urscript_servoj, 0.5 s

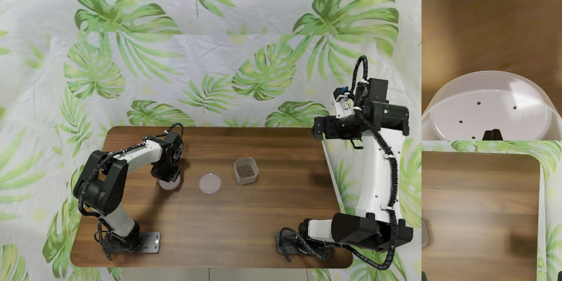R joints -12 78 98 -83 -7 -12, 282 -351 307, 47 2 -88, 3 -100 -1, 94. L joints -25 97 55 -50 0 -5, 239 199 20, -4 2 -100, -34 -94 0, 1. Camera -143 8 919, 54 2 -84, 1 -100 -2
servoj([-0.2160, 1.3581, 1.7132, -1.4458, -0.1234, -0.2100]) # right
rq_move(0) # right
servoj([-0.4312, 1.6966, 0.9574, -0.8799, 0.0009, -0.0792]) # left
rq_move(253) # left

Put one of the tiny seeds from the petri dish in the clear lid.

servoj([-0.4286, 1.6500, 0.9958, -0.9251, 0.0039, -0.0765]) # left
rq_move(255) # left
